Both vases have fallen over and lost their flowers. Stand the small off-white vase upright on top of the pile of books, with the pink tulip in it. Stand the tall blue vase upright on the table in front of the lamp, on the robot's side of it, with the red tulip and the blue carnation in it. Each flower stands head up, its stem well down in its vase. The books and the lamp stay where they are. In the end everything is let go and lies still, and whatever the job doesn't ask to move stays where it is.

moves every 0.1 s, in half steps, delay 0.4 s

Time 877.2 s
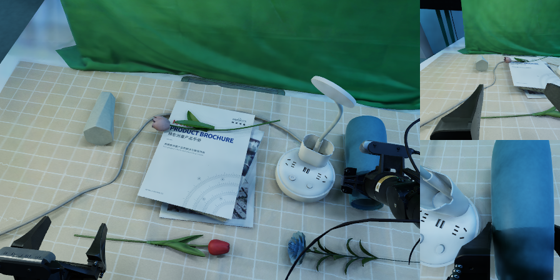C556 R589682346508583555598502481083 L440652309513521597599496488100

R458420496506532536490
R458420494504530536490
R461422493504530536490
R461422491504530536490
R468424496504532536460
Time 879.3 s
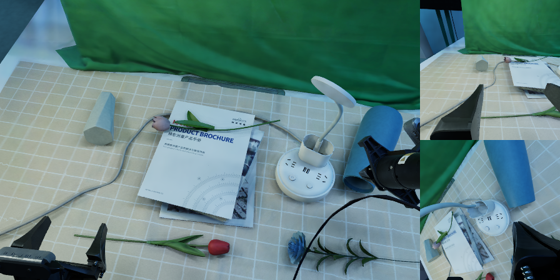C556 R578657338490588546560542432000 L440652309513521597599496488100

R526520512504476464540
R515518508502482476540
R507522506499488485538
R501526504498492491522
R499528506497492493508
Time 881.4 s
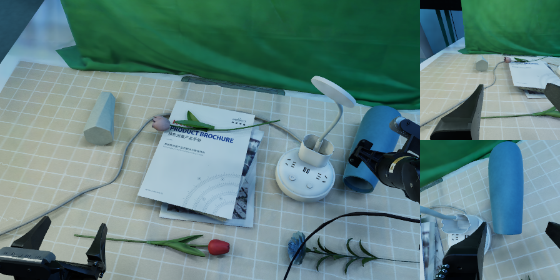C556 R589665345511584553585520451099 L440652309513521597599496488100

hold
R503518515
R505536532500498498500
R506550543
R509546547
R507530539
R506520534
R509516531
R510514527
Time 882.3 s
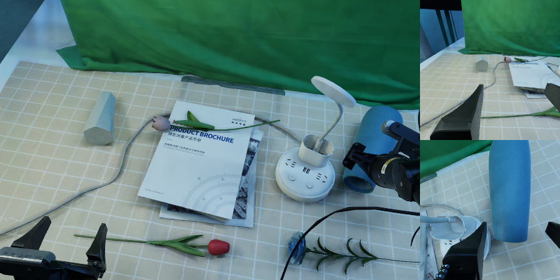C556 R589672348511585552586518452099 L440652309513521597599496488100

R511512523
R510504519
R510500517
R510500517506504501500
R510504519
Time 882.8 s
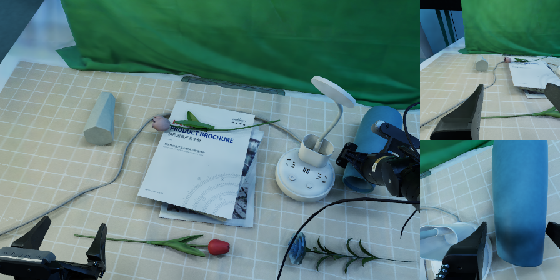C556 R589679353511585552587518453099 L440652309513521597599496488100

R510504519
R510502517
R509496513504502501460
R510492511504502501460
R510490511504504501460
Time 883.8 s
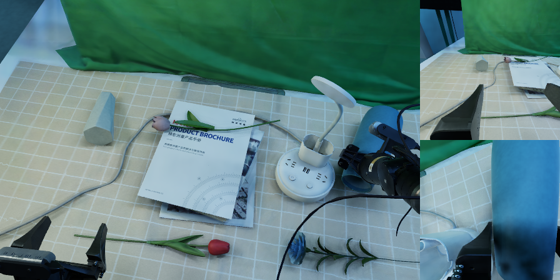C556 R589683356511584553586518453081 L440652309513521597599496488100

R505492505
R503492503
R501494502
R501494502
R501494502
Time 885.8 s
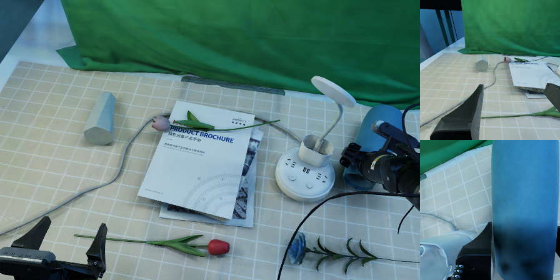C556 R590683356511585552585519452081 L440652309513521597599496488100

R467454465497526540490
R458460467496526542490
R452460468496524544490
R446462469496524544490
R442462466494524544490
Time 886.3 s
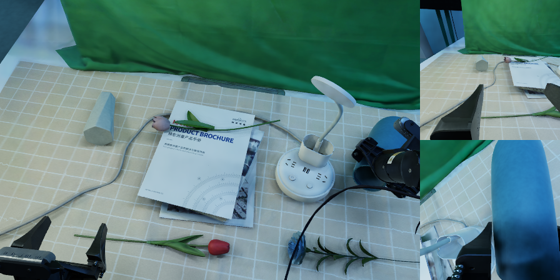C556 R591674350506587549572531438081 L440652309513521597599496488100

R441462461493524546490
R440462457493524546490
R441462453493524546490
R442460451491524547490
R444458450491522547490
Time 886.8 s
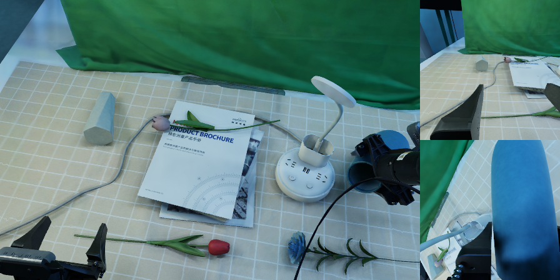C556 R582666344488588546546546424081 L440652309513521597599496488100

R445454448489522547490
R444450450489522547490
R445444454489522545490
R447442456489520547490
R446438460487520546490
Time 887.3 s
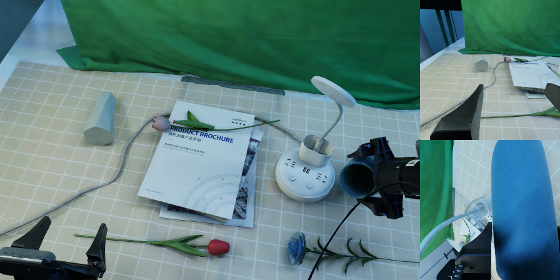C556 R573659335471584545516551415081 L440652309513521597599496488100

R443436464486518548490
R438436469485516548490
R435438472484514550490
R428438481484512552490
R425438488486512552490
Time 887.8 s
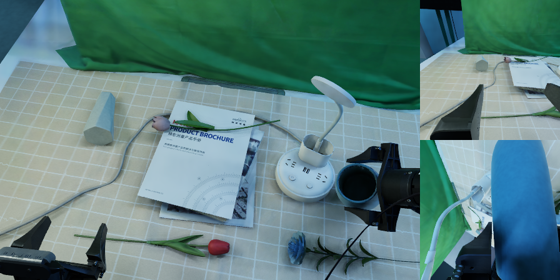C556 R565649327455578544487543410081 L440652309513521597599496488100

R418438499487510554490
R412440506487508554490
R411446512487504554490
R419456514488504551490
R436468511488502540490
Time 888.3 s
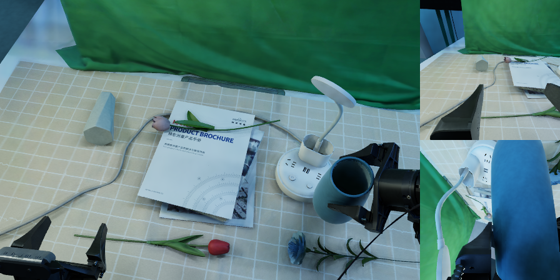C556 R555641324440567542464525410081 L440652309513521597599496488100

R444478509490502535490
R451484509491502531490
R459486507492500525490
R467496500493498519490
R474502496494498515490
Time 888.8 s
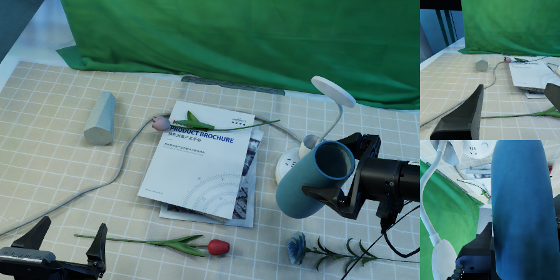C556 R544634327427553543454508412081 L440652309513521597599496488100

R477506494495496511490
R477508493495496511490
R477508493495496511490
R477508493495496511490
R475502492497496512490
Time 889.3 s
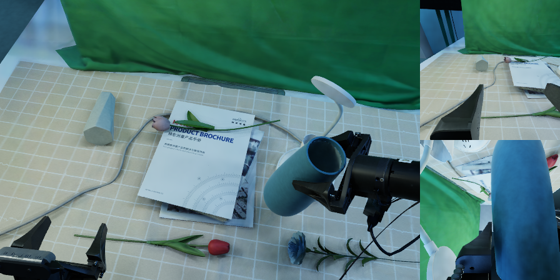C556 R541635329424549543452503413081 L440652309513521597599496488100

R475494492497496512490
R475490492497496514490
R477488493497496514490
R477488493497496514490
R478488491497496512490
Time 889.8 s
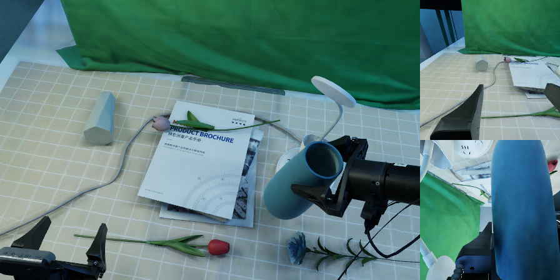C556 R541639329425550543452503413081 L440652309513521597599496488100

R480490491496496509490
R484494490496496507490
R492496492497496505490
R495498495
hold
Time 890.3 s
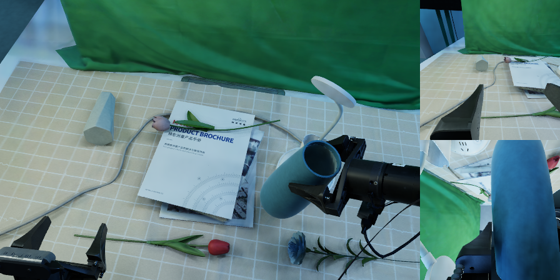C556 R540638329423548543451501413081 L440652309513521597599496488100

hold
hold
hold
R500506502497500493490
R500512502495500485490
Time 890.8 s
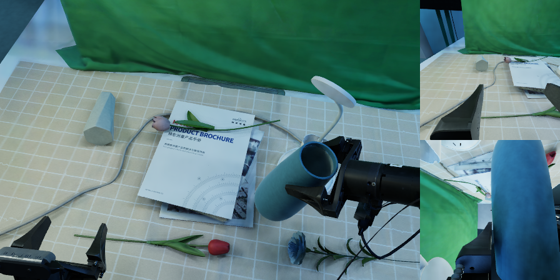C556 R538638328421546541453499412081 L440652309513521597599496488100

R499522504493500476490
R503530507493502470490
R507536512497504470490
R509542514498504475490
R509528514502504484490
R509524514505504489490
R509524514506504493490
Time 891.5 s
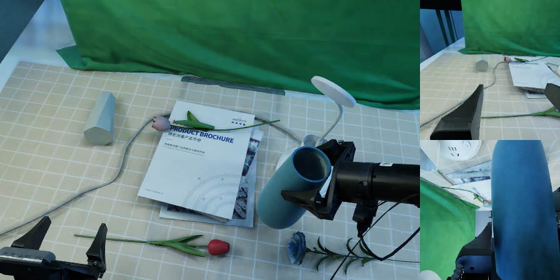C556 R536641327426556537455498411081 L440652309513521597599496488100

R509528513506504493490
R508526510503504495490
R508522510503504495490
R506518510505504495490
R506516510505504495490
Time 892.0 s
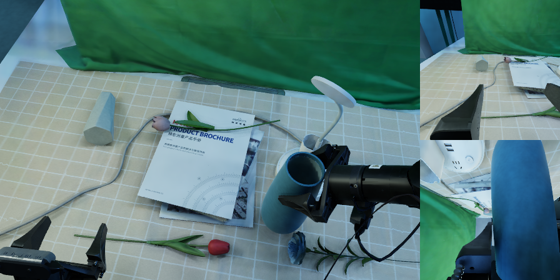C556 R537646327430562536455500411081 L440652309513521597599496488100

R508518510505502495490
R508518510505502495490
R508514510505502495519
R508510508505502495520
R508510508503504495516
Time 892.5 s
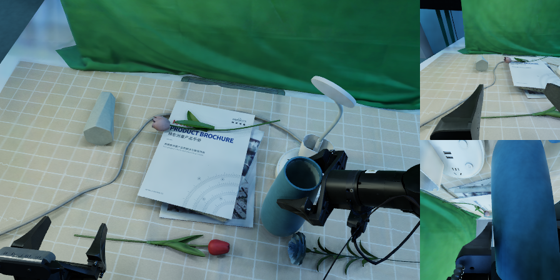C556 R537651327430562536454500411081 L440652309513521597599496488100

R511516505502502492500
R514518503502502490500
R514520503502502490500
R512518503500500492500
R509516498499500494500
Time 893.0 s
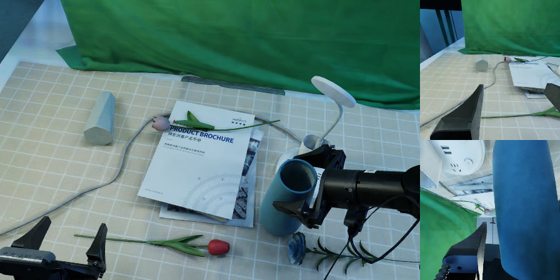C556 R536650328429560537453500412099 L440652309513521597599496488100

R507514497
R504510499
R500506498
R500506498
R500504498
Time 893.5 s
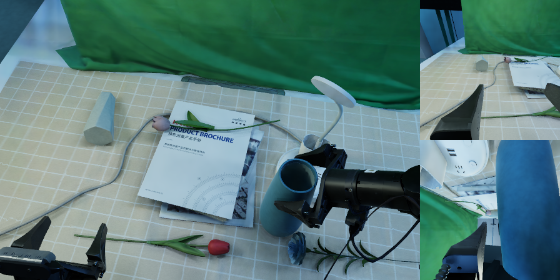C556 R537651329431561538453502412099 L440652309513521597599496488100

hold
hold
hold
R516482485
R532464469
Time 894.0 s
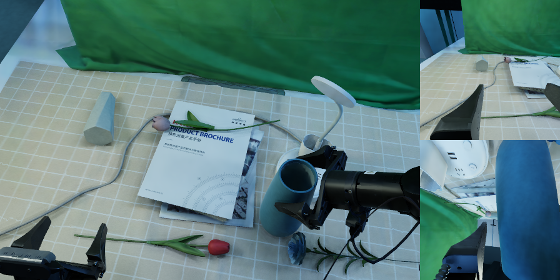C556 R537652328431562538453502412099 L440652309513521597599496488100

R543448459502500500500
R546438453
R536448459510496494500
R528460468515492487500
R517472479524488479500
R513480487527484472500
R510484492530482468500
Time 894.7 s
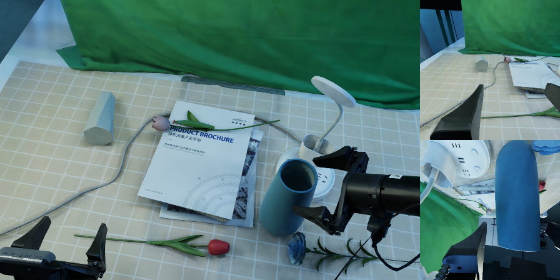C556 R544645323433562540453506412099 L440652309513521597599496488100

R509488496533482467500
R509486496535482465500
R510486494535482465500
R510484492535482465500
R513482489533482465500
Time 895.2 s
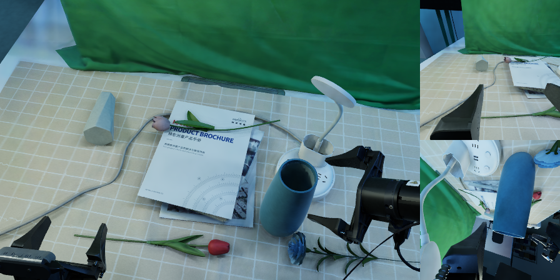C556 R548641320438565544462523411099 L440652309513521597599496488100

R513482487533482465500
R514482485533480465500
R516482483533480465500
R517480481534480463500
R515478481534480463500
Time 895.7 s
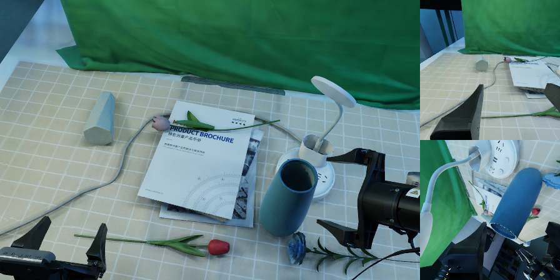C556 R550639318449568552484552416099 L440652309513521597599496488100

R514478483534480463500
R514478483534480463500
R516478483532480462500
R514476483532480462500
R514474483534480463500
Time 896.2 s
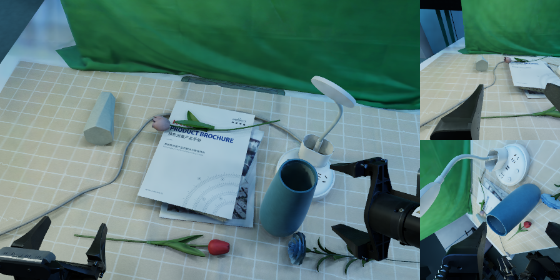C556 R553636315456568559508568427099 L440652309513521597599496488100

R514474483534480463500 L497496512492498500500
R514474483534482463500 L497492522483496502500
R514474483534482463500 L496482544472494504500
R514474483534482463500 L494472560469492503500
R512474484531482464500 L492472576467492502500
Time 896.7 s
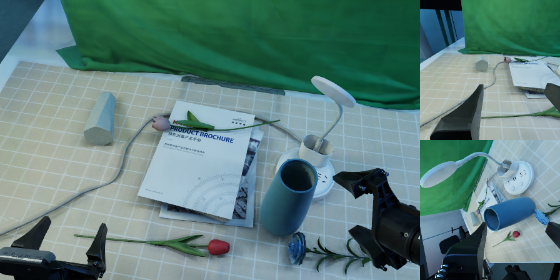C556 R556633310464565567538576447099 L440653309513522597599496488100

R512474484531482466500 L492476586467492502500
R509478488525486473500 L493484572475494502500
R507478489523488475500 L495490575475494500485
R507478489523488475500 L494496577473494502485
R509478488524488475500 L493498581471494501492
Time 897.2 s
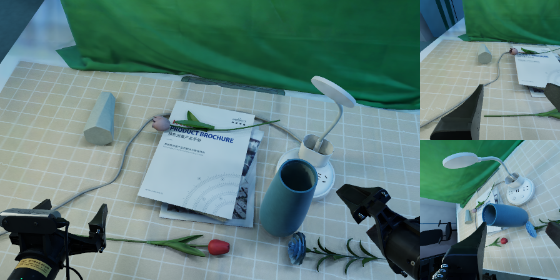C556 R558630306470559575562572469099 L439651319508544589600497492100

R509478488524488475500 L490502584471494501500
R507476487524488475500 L490506586471494501500
R505476489524488475500 L490508586471496501500
R504480493519492482500 L495506556479498501500
R504480493517492481500 L493506556480498499500
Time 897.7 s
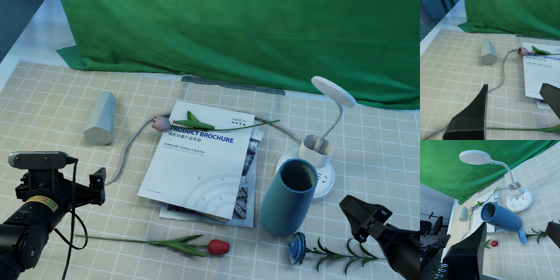C556 R560628304472553580576563484099 L438649335504561580600498497085

R504480491519492480500 L493508566477496501500
R505478487522490476500 L491510580473496500500
R504480491519492482500 L493508556482496500500
R504478491519492482500 L491512555482496500500
R502478490519490480500 L489516563479496501500
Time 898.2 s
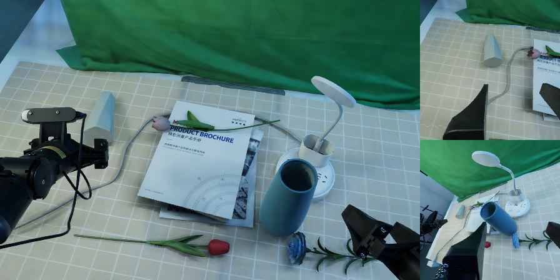C556 R561626302474548583584554495099 L436651348501573569600499500085

R503478488523488475500 L487518579477496501500
R502480490519492482500 L489514553484496500500
R502480490519492482500 L489514553484496500500
R503476488521492480500 L490516561480496499500
R503478486522490476500 L487516573477496501500
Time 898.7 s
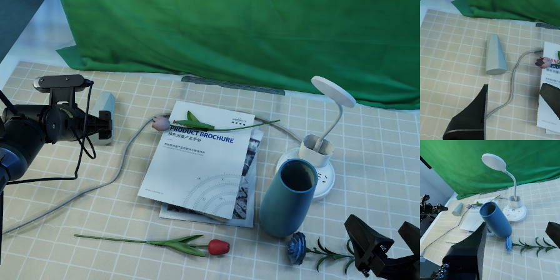C556 R562624299474543587591541507099 L434654364499583556600499502085

R503476486524490475500 L486520569477496501500
R503478486523490475500 L489520557479496501500
R501478488522492478500 L489518545482496500500
R500480490519492482500 L490514535484496500500
R500482492515494487500 L492514525487498501500
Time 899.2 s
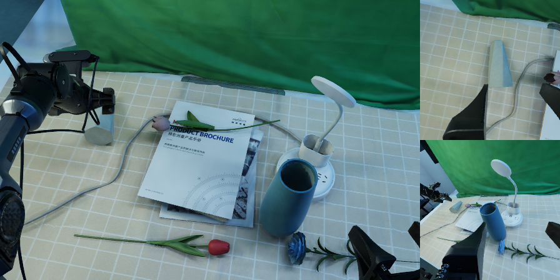C556 R562621296475536590595526517099 L433657379498589545600500504085

R499482494513496491500 L494516517490498500500
R499484496512496493500 L495516511492498500500
R499484496510496492500 L496516509494498501500
R499484496510498494500 L496514507494498501500
R499484496510498494500 L494514509
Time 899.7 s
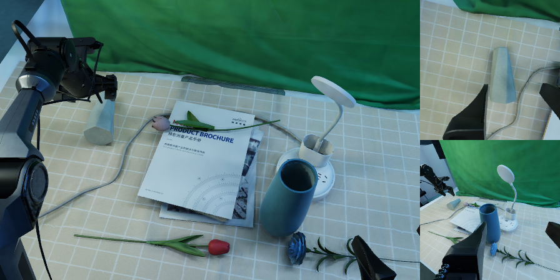C556 R563620294474531592597511523099 L431661388498593536600501505085

R501486494510498494500 L494512509494498501500
R501488496509498498500 L495508505
R500488498506498499500 L496502501
R498488500 L496500499
R499488498 L496498499
